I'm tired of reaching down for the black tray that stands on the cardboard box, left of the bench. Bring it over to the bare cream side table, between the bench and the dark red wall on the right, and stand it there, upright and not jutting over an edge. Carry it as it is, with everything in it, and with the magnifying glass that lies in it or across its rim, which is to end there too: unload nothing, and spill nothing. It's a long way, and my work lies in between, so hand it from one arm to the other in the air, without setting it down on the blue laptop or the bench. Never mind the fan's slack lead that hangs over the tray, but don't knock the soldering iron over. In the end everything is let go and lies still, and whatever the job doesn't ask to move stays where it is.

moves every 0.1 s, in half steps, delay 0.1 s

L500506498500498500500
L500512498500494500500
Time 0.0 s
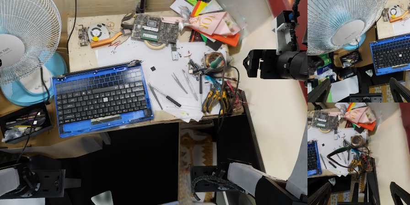C572 R578639325496587549600502505093 L404643319501590544600498500093

L499526494498486500492
L499532490500478500492
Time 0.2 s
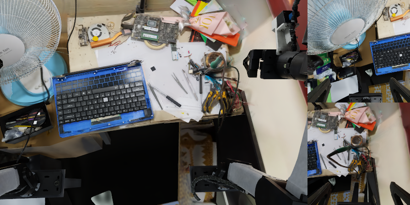C572 R578639325496587549600502505093 L404646319501591542600498502090

L498546486502466498487
L496556485502456498491
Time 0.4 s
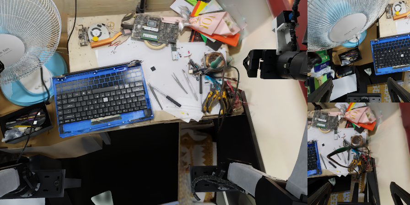C572 R578639325496587549600502505093 L404650318499591540600497508082

L491564487502448498487
L489568491504444500491
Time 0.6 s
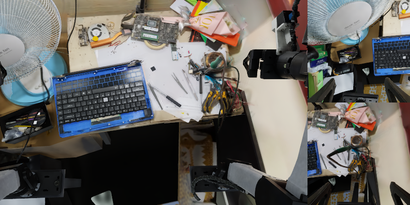C572 R578639325496587549600502505093 L405657315496592538598497518074

L487570493504440500487
L487568493504440498491
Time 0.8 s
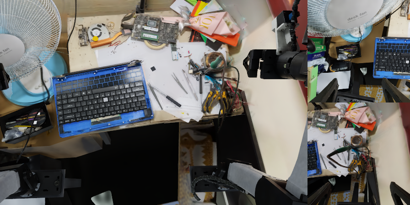C572 R578639325496587549600502505093 L405664314491593535595497531066

L485566492506438499488
L485568492506438499492
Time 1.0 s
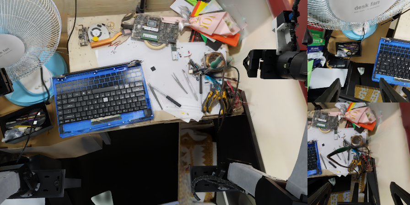C572 R578639325496587549600502505093 L404669313488594533592497540060

L487568491506438499489
L487568491506438499493
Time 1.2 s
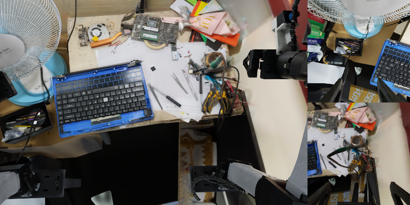C572 R578639325496587549600502505093 L404678311484594529583497555052

L487568491506438499491
L487570489506438499494
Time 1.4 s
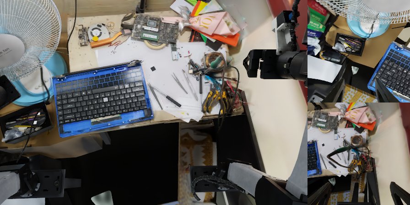C572 R578639325496587549600502505093 L403684309481595526575496567046

L487572489504438496491
L487576489502438496494
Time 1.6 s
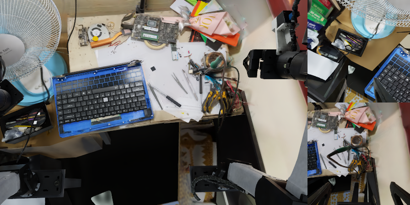C572 R578639325496587549600502505093 L403690308479595524564495576041

L487578489502440496493
L489578489502440496495
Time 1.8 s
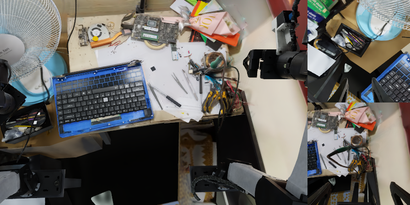C572 R578639325496587549600502505093 L403697306478596519553495585037

L489578487502440496494
L489578487502440496500
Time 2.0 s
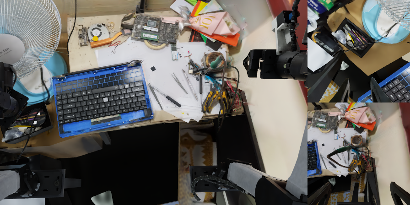C572 R578639325496587549600502505093 L403704305477596516541495591033

L489578487503440494495
L489580487503440494500
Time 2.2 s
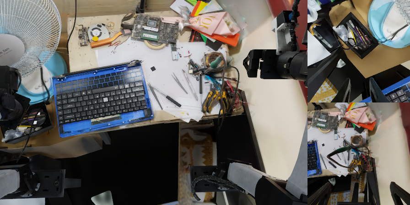C572 R578639325496587549600502505093 L403710303477597512528495596030

L489580487503440494495
L490582485503440492500
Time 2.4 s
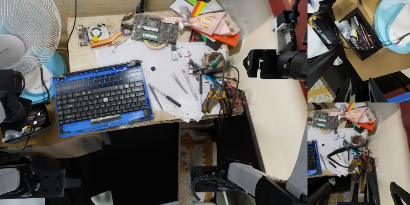C572 R578639325496587549600502505093 L402715303477597509519495598028

L492582485503440490500
L494578485503442490500
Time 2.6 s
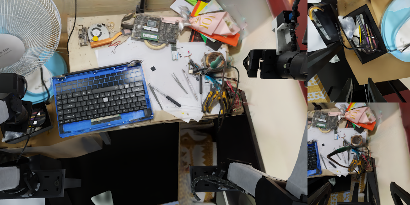C572 R578639325496587549600502505093 L402724301478597505501495600026

L497554492505456492500
L499548492505462492500
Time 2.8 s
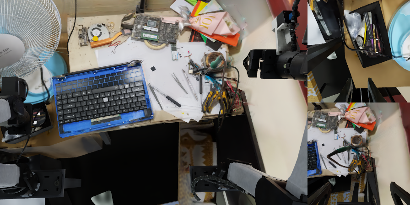C572 R578639325496587549600502505093 L401730300480598503489495599026

L499542492505466494500
L498546486499466494500
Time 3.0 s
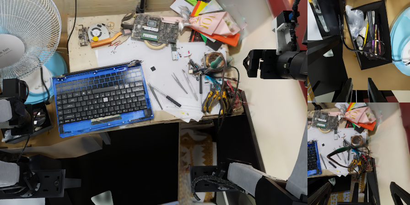C572 R578639325496587549600502505093 L401733300481598504481492598026

L500538484497472494500
L500530486499476494500
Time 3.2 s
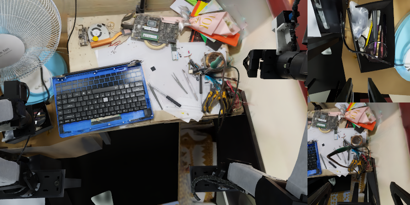C572 R578639325496587549600502505093 L401736300482598503475493596026

L500526484498480496500
L500526480496482496500
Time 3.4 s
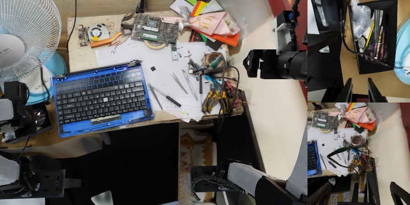C572 R578639325496587549600502505093 L401738300483598504470491595026

L500524478494484495500
L500522480494484495500
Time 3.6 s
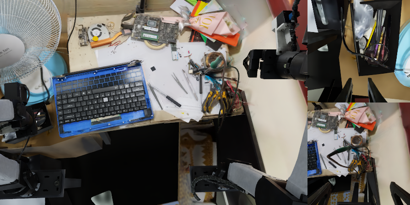C572 R578639325496587549600502505093 L401739300483599504468491594026

L500520478492486495500
L501522476492486495500
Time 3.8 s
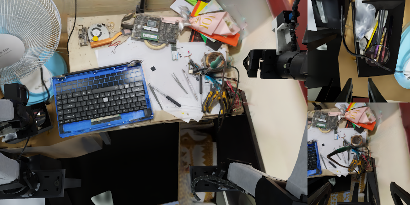C572 R578639325496587549600502505093 L401741300484599504465491593026

L503516476492488495500
L503512476492492497500
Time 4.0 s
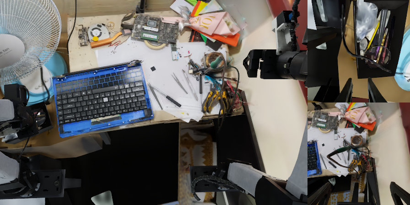C572 R578639325496587549600502505093 L401742300485599504462491592026

L502506478492494497500
L503506476490496497500
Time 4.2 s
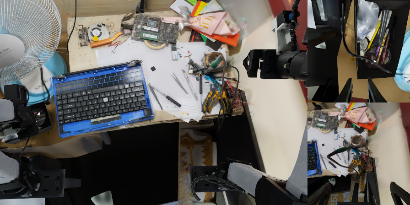C572 R578639325496587549600502505093 L401742300485599504462490592026

L503506474490496497500
L503506474490496497500
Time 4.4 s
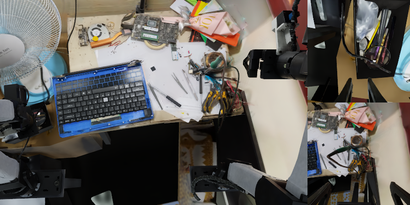C572 R578639325496587549600502505093 L401742300485599504461490592026

L503506474490496499500
L502504480490498499500
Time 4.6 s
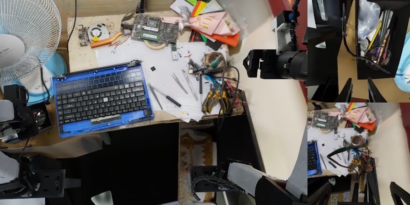C572 R578639325496587549600502505093 L401742299485599503460492591026

L502502486494498499500
L501500492
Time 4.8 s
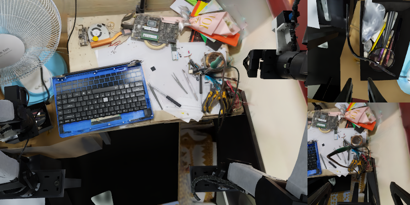C572 R578639325496587549600502505093 L401743297486599500460494591026

hold
hold
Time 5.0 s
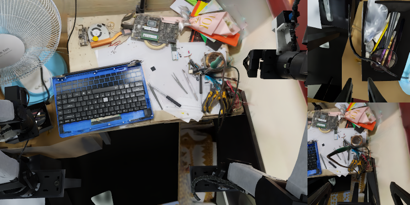C572 R578639325496587549600502505093 L401743297486599500460495591026

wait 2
L496504518506502501500
L494510536514502502500
L493532544516502502494
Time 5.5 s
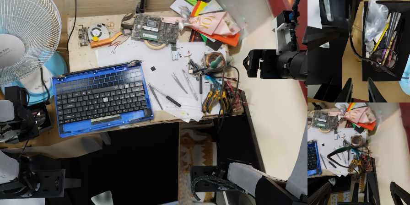C572 R578639325496587549600502505093 L401743297486599500460494591026

L491548547516502502494
L490564539512502501500
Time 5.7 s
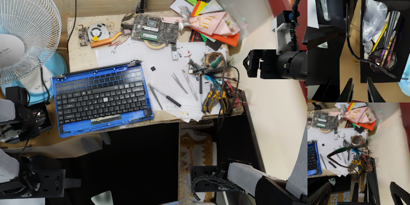C572 R578639325496587549600502505093 L401747298486599500459494591021

L488570537512502499500
L489568531510502499500
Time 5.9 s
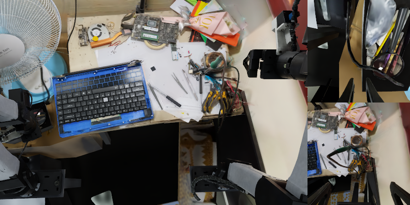C572 R578639325496587549600502505093 L400753297486599499458495591021

L489562525508504501500
L491544525508504501500
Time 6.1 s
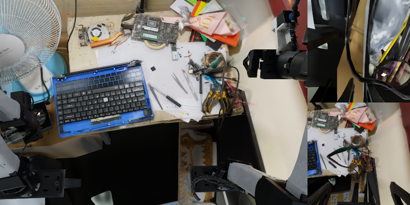C572 R578639325496587549600502505093 L400759297487599498458496591021

L493532523508506501500
L494516521508504501491
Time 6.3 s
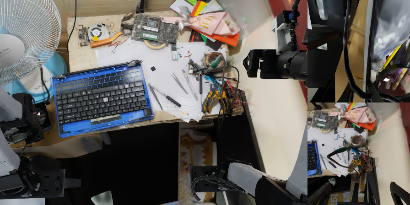C572 R578639325496587549600502505093 L400762297487599498458496591021

L494508519508504501491
L496504520506504501495
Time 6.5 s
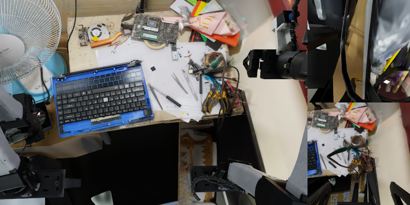C572 R578639325496587549600502505093 L399762298486599499458495590012

L498504514504506500500
L498504514504506500500
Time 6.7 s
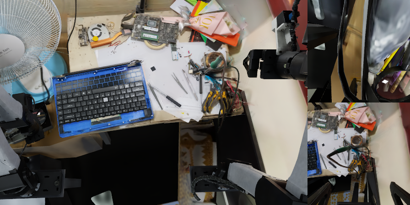C572 R578639325496587549600502505093 L399762298486599500458494590012

L499504512502506500500
L499502510502504500487
